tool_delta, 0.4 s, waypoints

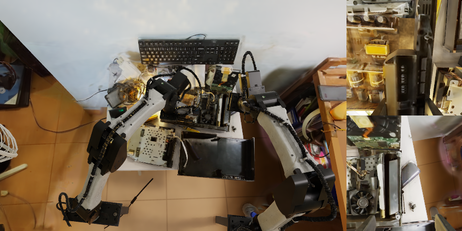R 273 759 372, 10 89 44, 99 -3 -17, 65. L 11 841 363, 14 99 10, -15 12 -98, 40. Camera 926, 2 92 39, 100 -2 0

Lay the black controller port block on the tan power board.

R507503483504503500501 L512496496502507501460
